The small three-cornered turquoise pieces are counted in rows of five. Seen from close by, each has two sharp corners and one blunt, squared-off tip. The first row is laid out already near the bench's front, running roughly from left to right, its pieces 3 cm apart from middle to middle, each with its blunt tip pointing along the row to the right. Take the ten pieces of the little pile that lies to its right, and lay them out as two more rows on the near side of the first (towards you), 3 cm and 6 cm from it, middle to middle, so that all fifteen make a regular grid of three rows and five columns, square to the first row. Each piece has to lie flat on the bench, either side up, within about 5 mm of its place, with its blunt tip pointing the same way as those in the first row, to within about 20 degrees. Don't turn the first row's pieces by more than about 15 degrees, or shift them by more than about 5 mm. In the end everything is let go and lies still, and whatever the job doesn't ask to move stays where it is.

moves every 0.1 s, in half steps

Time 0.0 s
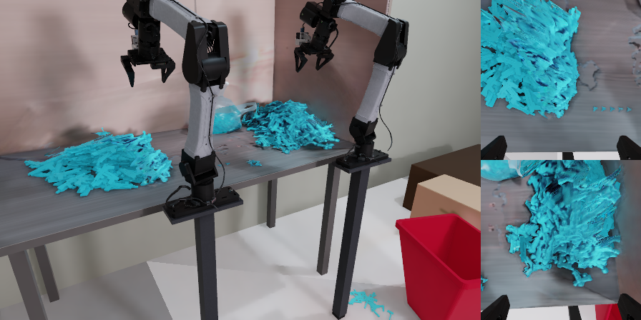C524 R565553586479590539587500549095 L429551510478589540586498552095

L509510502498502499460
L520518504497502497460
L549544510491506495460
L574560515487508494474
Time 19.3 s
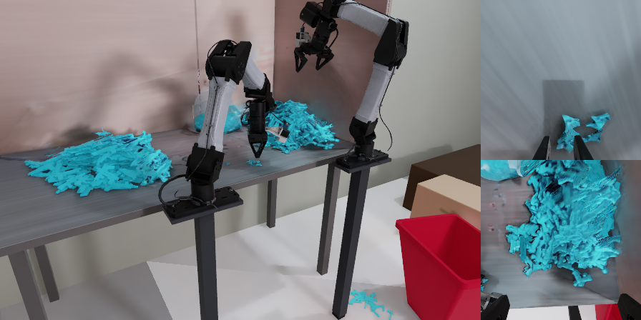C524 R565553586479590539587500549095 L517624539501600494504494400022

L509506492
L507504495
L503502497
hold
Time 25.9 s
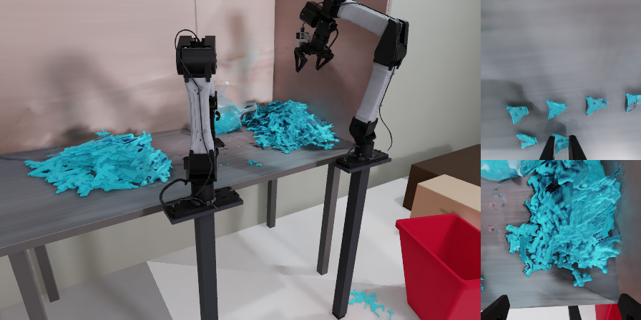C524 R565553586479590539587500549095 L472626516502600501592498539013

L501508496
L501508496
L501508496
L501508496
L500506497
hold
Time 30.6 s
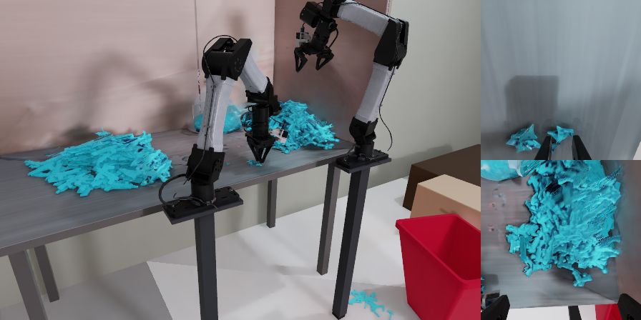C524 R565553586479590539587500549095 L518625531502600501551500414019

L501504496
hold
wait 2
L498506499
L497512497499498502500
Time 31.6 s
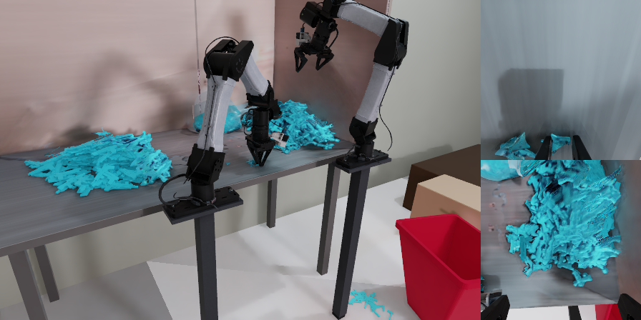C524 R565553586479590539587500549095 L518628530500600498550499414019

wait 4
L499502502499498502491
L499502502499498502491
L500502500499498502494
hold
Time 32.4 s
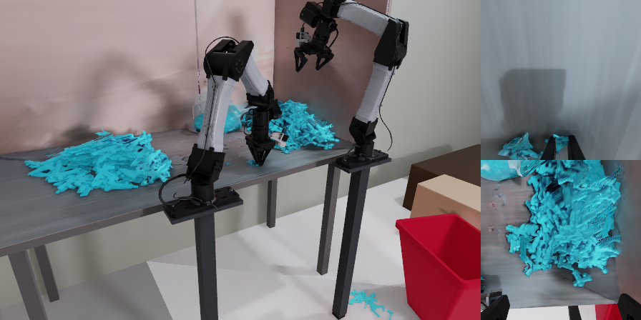C524 R565553586479590539587500549095 L518628530500600499550500414012

hold
hold
hold
hold
L505482504505500497500
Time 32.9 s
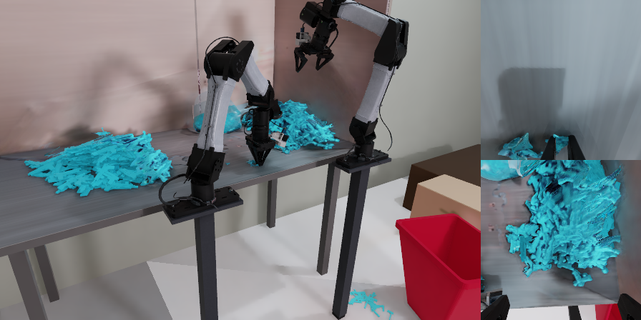C524 R565553586479590539587500549095 L518628530499600499551499414012

L508464509511500493500
L505454510512496492500
L501444508512494492500
L479432503512470492500
L456426496511448491500
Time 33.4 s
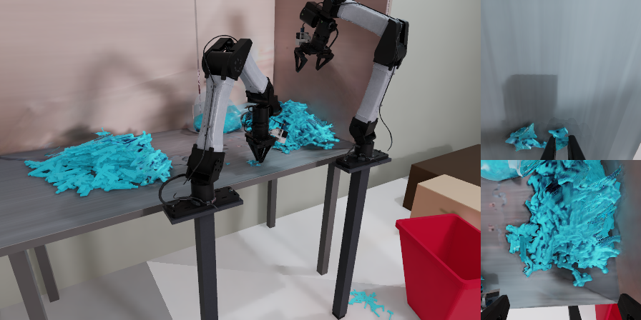C524 R565553586479590539587500549095 L517624531501600502557501418012

L422438486509412489500
L395454479506384490500
L383470474506366490500
L385476478508358488500
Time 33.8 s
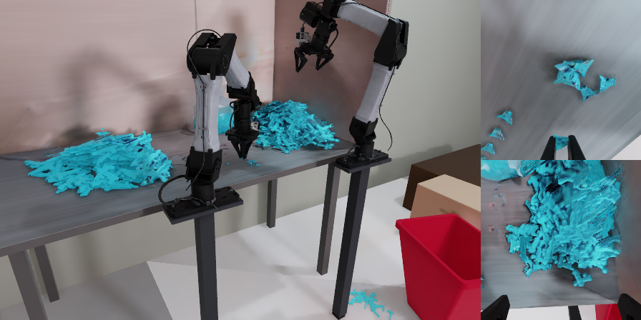C524 R565553586479590539587500549095 L500620526502600503592500461012

L389478482510358488500
L394480489513360488500
L416490494515382489500
L433500498513404490500
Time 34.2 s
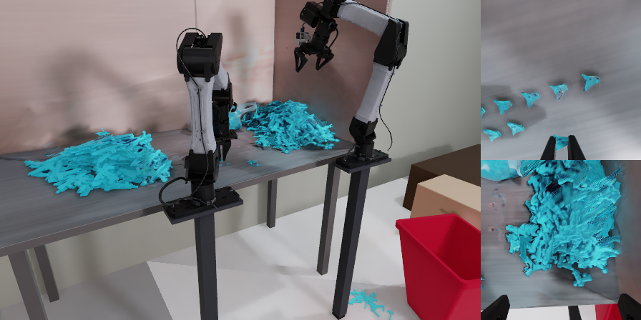C524 R565553586479590539587500549095 L482621522501600505596497527012

L462512499507438495500
L482520500503464497500
L492518501498482499500
L494522495494492500500
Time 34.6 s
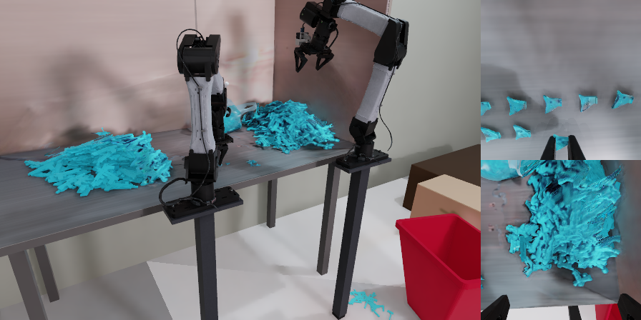C524 R565553586479590539587500549095 L480625520502600503589497546012

L493510496
L494500500
L495492503
L495490503506498500500
L493492502
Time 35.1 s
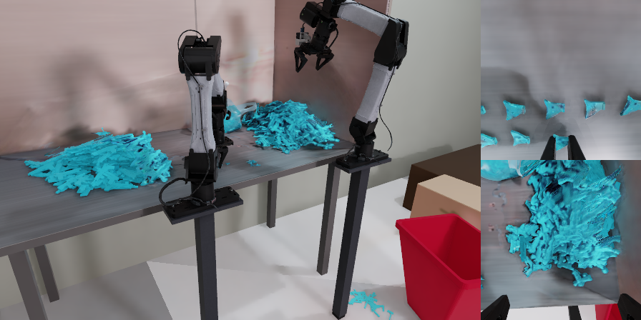C524 R565553586479590539587500549095 L480627520502600501588498547012

L493492502
L494492500
L497490503
L497490503
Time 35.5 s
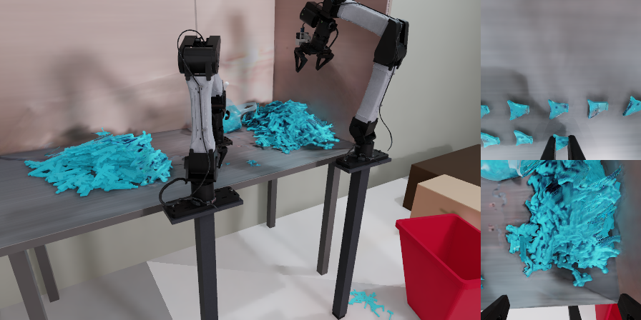C524 R565553586479590539587500549095 L479626520502600502588497548012

L499492502
hold
hold
hold
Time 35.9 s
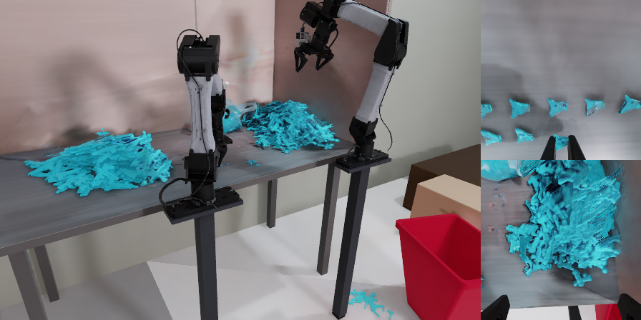C524 R565553586479590539587500549095 L479625520502600503588496548012

hold
L498506499497502503500
L497512497496502502500
L498514496493502502500
L498518493493502502500
L498518493493502502500
L498516493493502502500
L498514496493502502500
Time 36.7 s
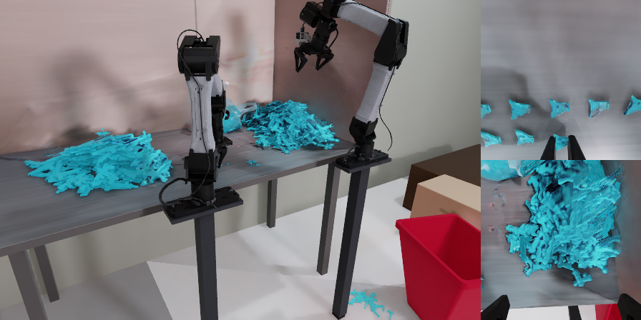C524 R565553586479590539587500549095 L479626519502600501588497548012

L498512496493502502500
L497510497
L497508500
L499506502
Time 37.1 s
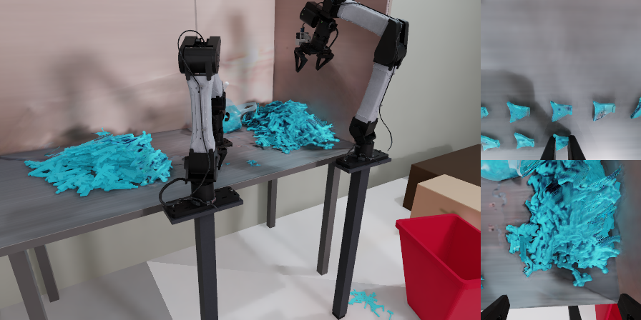C524 R565553586479590539587500549095 L479628519502600499588498547012

L499502504
L499500507
L498500506
L498500506
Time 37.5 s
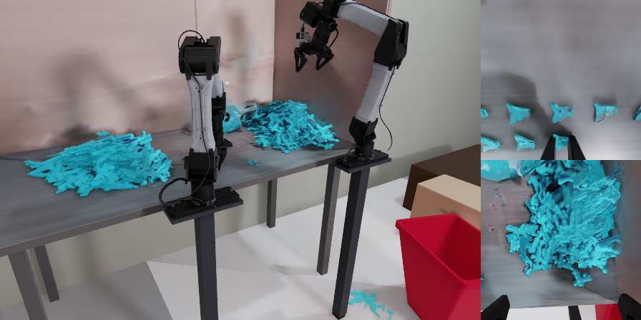C524 R565553586479590539587500549095 L479628519502600499588499547012

L500500503
L499500502
L499500502502500501511
L500500500502500501511
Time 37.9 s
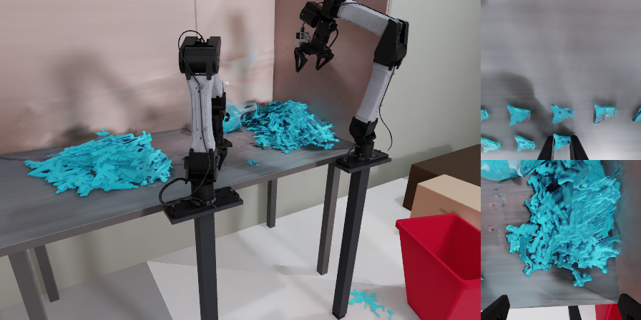C524 R565553586479590539587500549095 L478628519501600499588499547019

L500500500500500500507
hold
L503500497
L503500497
L503482505507500498500
L503462515517498499500
L507448516518502497500
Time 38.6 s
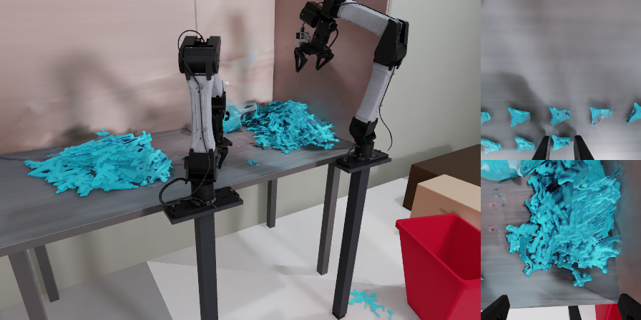C524 R565553586479590539587500549095 L478626521501600503588498547022

L510438513515506497500
L531440510508526499500
L549440510503546500500
L581456516502578501500
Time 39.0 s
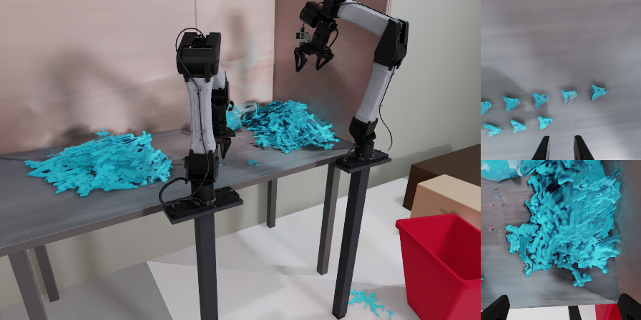C524 R565553586479590539587500549095 L483618524502600508594495534022

L599474519500598503500
L611496521498614506500
L614510521496622507500
L608510524499622507500
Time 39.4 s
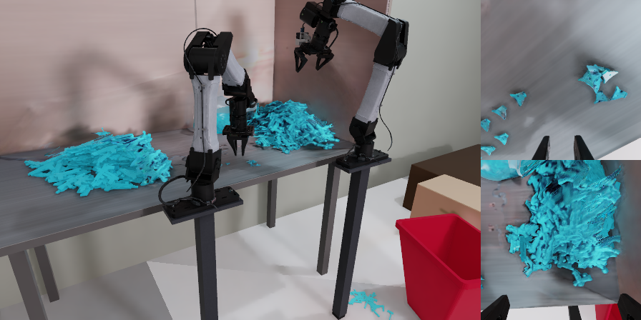C524 R565553586479590539587500549095 L501618528503600505598498478022

L606504527500620506500
L587504524502602504500
L568504519502584504500
L536516507500554503500
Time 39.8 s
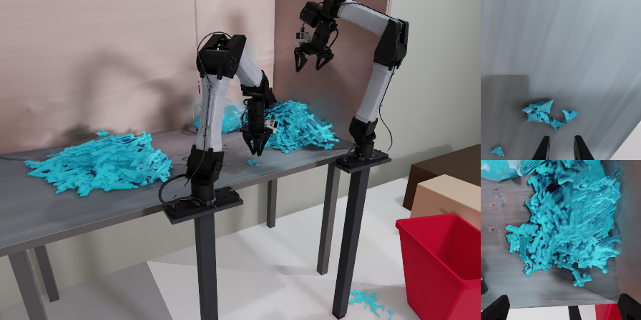C524 R565553586479590539587500549095 L516619533503600504575500434022

L517526501499534502500
L508530499499518502500
L507532498499510502500
L505524497
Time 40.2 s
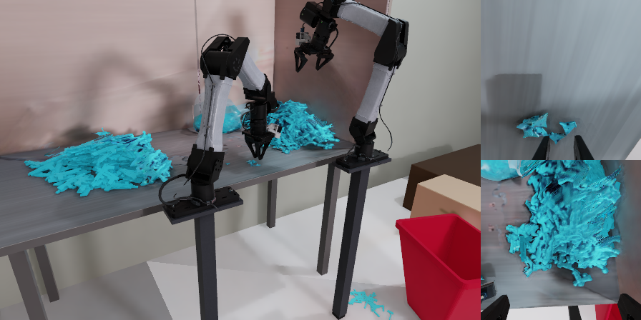C524 R565553586479590539587500549095 L516623533502600502569501427022

L505516494
L504510493
L504508493
L504508493
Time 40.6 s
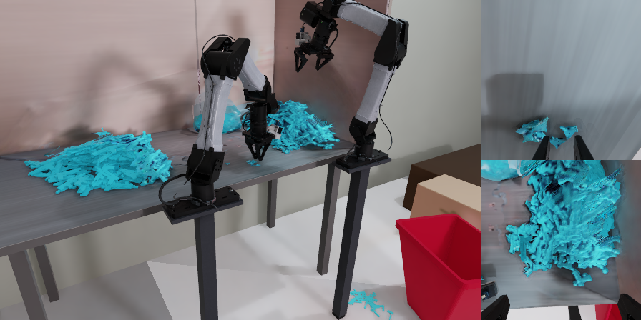C524 R565553586479590539587500549095 L516624533502600503568501427022

L505508491
L504506493
L502504494
hold
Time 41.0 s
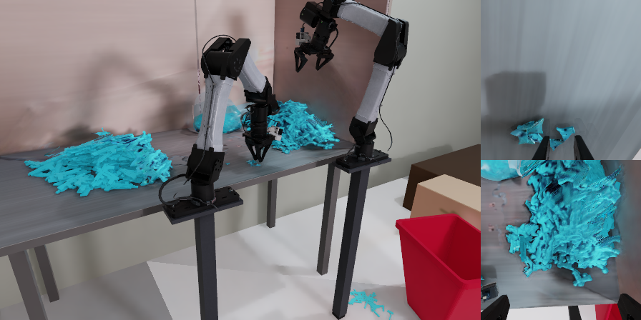C524 R565553586479590539587500549095 L517625532501600502568501426022

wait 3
L500508497497502500500
L501516493495504503500
L498522490492504503500
L498522490492502503500
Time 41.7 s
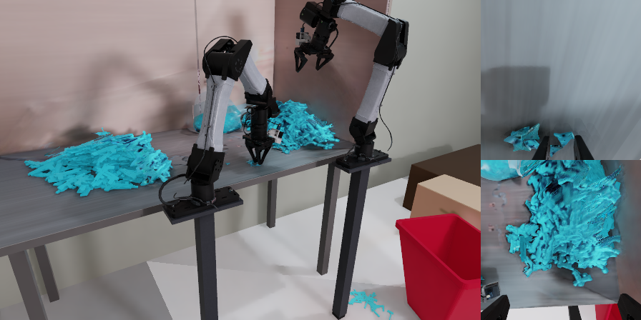C524 R565553586479590539587500549095 L516627531500600500567500425022

L498514493
L500506497
L500502497
L500504497
L500504497
L500504497
L500504497
L500504497
L500504497
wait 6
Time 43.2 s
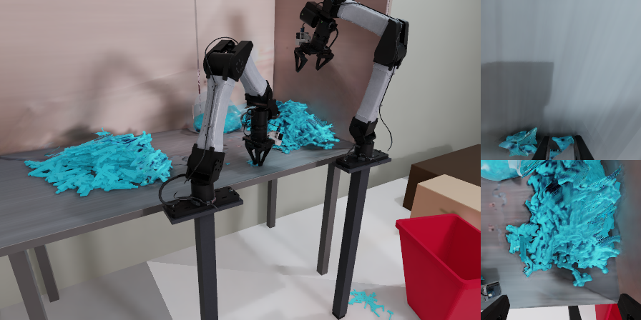C524 R565553586479590539587500549095 L516628531499600499566500425022

L500502497497500500490
L500502497497500500490
L501502496497500500494
L501502496
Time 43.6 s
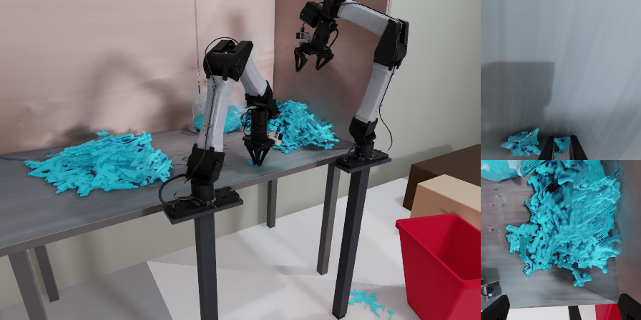C524 R565553586479590539587500549095 L516628531499600499566500425015

L501502496
L501502496
L503502497
L504502498
L506484505504500495500
L509466511509500492500
L505456510509496492500
L502444510512494492500
L476432506512474492500
L451424502514454493500
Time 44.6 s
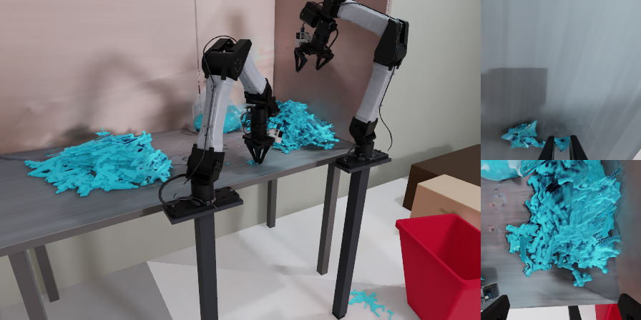C524 R565553586479590539587500549095 L516625531502600500569499428015

L415434495514422493500
L387450493514398493500
L376466491512384492500
L381472498515382492500
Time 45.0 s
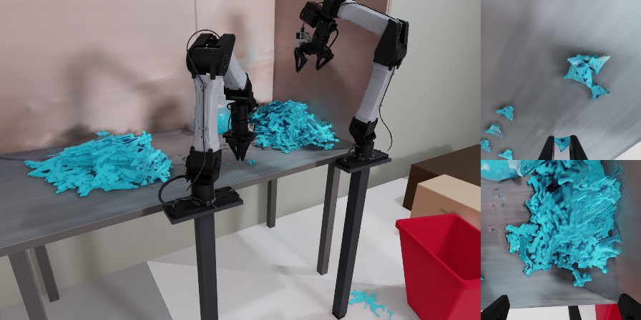C524 R565553586479590539587500549095 L498621526502600501594498467015

L405480506515400492500
L427488511515416495500
L458500512510444498500
L477508512506466500500
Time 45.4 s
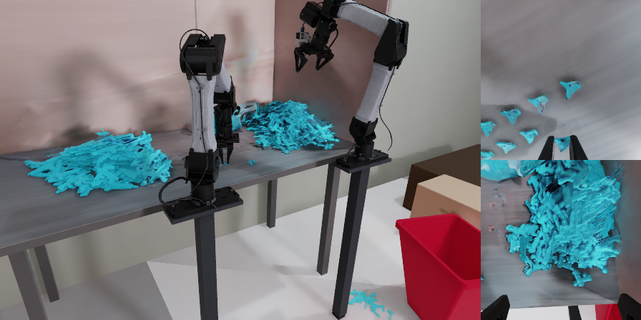C524 R565553586479590539587500549095 L486623523503600502600497505015

L488508511503480503500
L489512509500488503500
L489506507502490504500
L489496509505492504500
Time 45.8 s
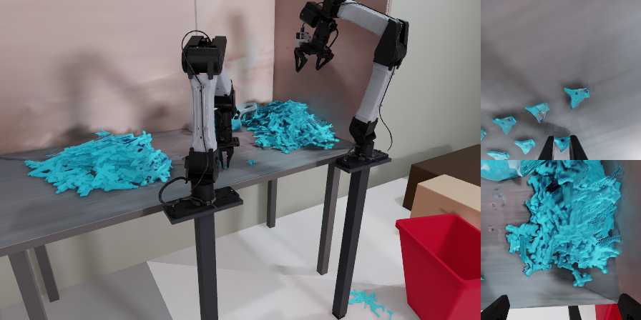C524 R565553586479590539587500549095 L486627523503600499600498508015

L490488512507492504500
L490486515509492502500
L491486513507494504500
L490486512507494504500
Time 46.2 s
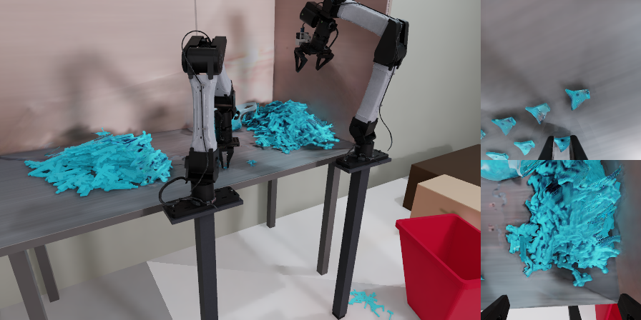C524 R565553586479590539587500549095 L486627523503600499600497509015

L490486512507494504500
L492486512507496501500
L494486510507498501500
L497488510506500502500
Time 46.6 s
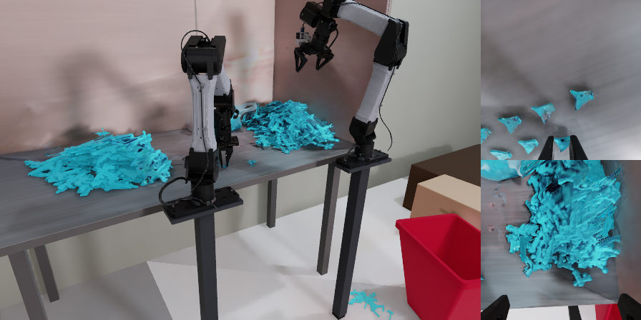C524 R565553586479590539587500549095 L486626524503600501599497512015

L498492506
L499496504
hold
L502498504
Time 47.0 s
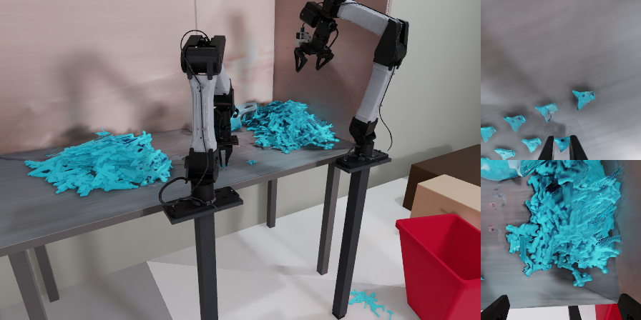C524 R565553586479590539587500549095 L485626524502600502599498512015

L503498503
L503498503
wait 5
L498506499497500500500
L498512496
L500514494494500500500
L499518492492500501500
L499518492492500501500
L499518492492500501500
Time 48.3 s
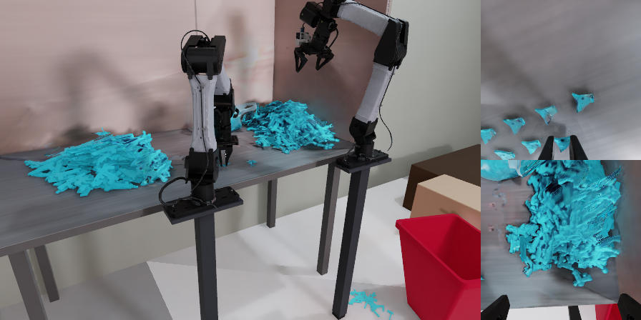C524 R565553586479590539587500549095 L485626524501600502599498512015

L499516492494502500500
L501514493
L501514493494500500500
L499514492494500500500
L498512493
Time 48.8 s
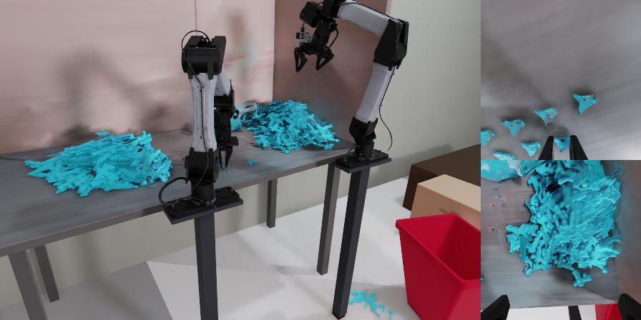C524 R565553586479590539587500549095 L485627524501600500599499512015

L500508494
L501506496
L501504496
L500504497
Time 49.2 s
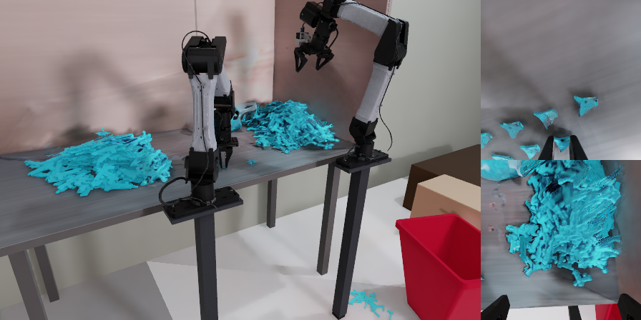C524 R565553586479590539587500549095 L485628524501600500599499512015

L498504496
L500504494
L501502496
L501502496
L498502496
L500500497
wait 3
L500500500500500500507
L500500500500500500507
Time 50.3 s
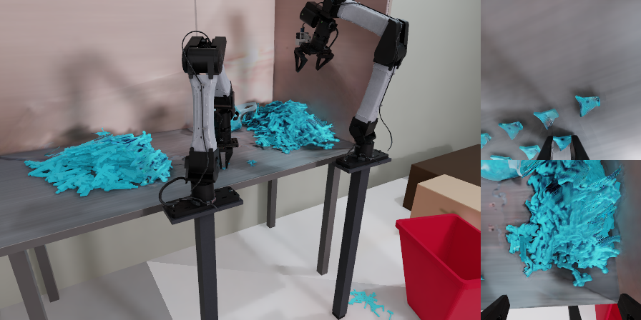C524 R565553586479590539587500549095 L485628523501600499599499512019

L500500500500500500505
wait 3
L502482510507500498500
L503464518515500497500
L507450519517498496500
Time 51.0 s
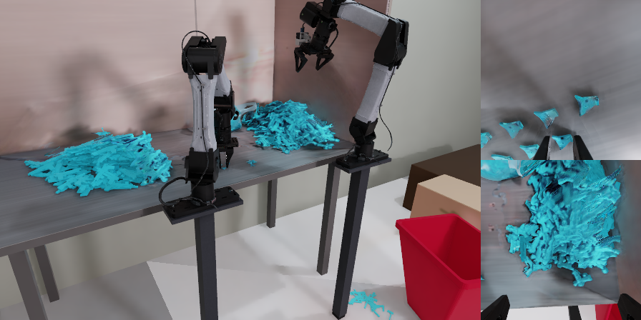C524 R565553586479590539587500549095 L485627524501600501599499512021

L513440519517496496500
L540442518510482495500
L565444519502470494500
L603462525498452493500
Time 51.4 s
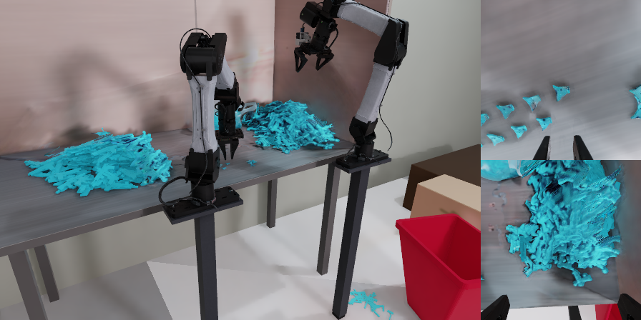C524 R565553586479590539587500549095 L491619527503600506598496519021

L621484524495434493500
L608508518491432495500
L586514513491436495500
L548516509494452498500
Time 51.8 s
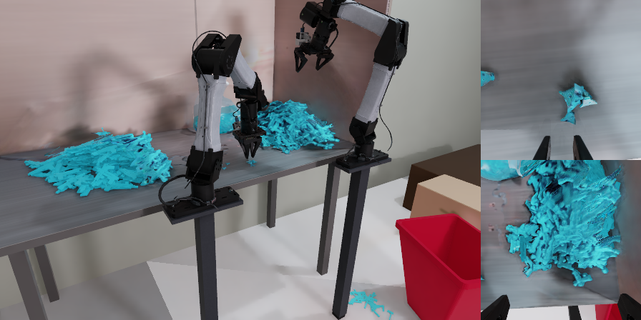C524 R565553586479590539587500549095 L509621529503600504590496543021

L525520508496468499500
L510524506497480500500
L508524506500490500500
L508514506
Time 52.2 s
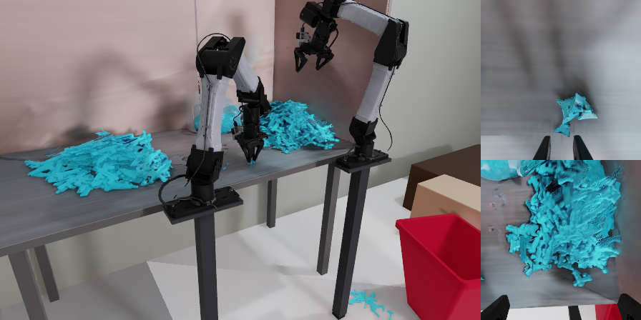C524 R565553586479590539587500549095 L510625530502600502585497553021

L507506504
L506504500
L503506497
L501506496
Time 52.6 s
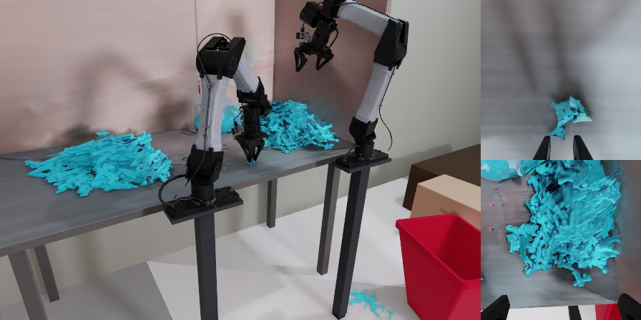C524 R565553586479590539587500549095 L510625531503600503584496554021

L501506496
L501504496
L501502496
hold
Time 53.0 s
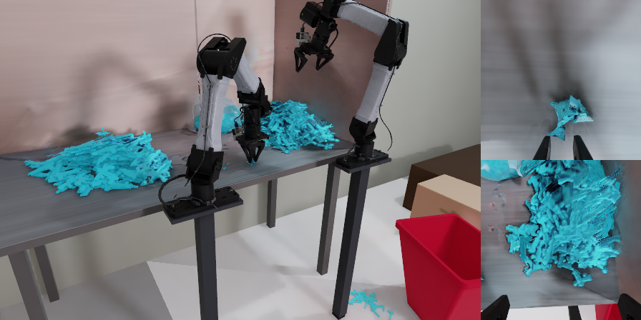C524 R565553586479590539587500549095 L510625530503600503584496553021

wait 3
L498506496496500502500
L498514490495500503500
L496518489492500503500
L496516489492500503500
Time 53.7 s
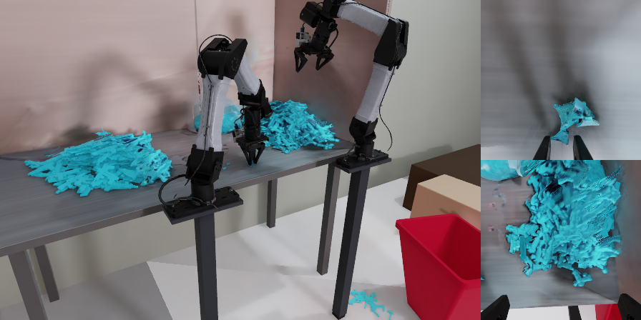C524 R565553586479590539587500549095 L510627529502600500585499553021

L497512492
L497506495
L498502496
L498502496
L498502496
L498502496
L498502496
L498502496
L498502496
L498502496
L498502496
L498502496
L498502496
L498502496
L498502496
L498502496499500502491
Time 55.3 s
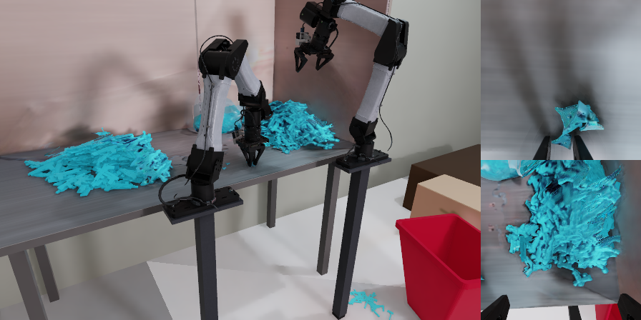C524 R565553586479590539587500549095 L510628529501600499585500553019

L498502496499500502491
L501502498500500500494
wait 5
L505484507507502495500
L508466512512502492500
L505456512514504493500
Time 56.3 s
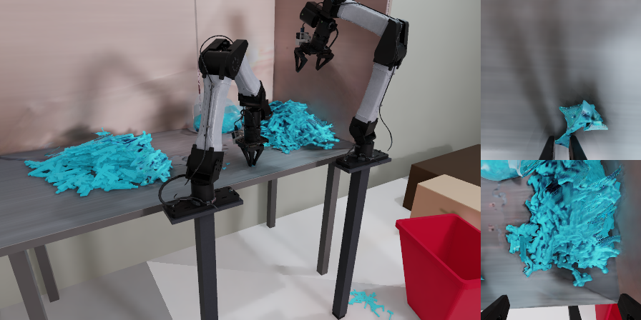C524 R565553586479590539587500549095 L510628528500600498584501554014

L504446514514508493500
L490438518515532495500
L477434517518554494500
L455440519521590497500
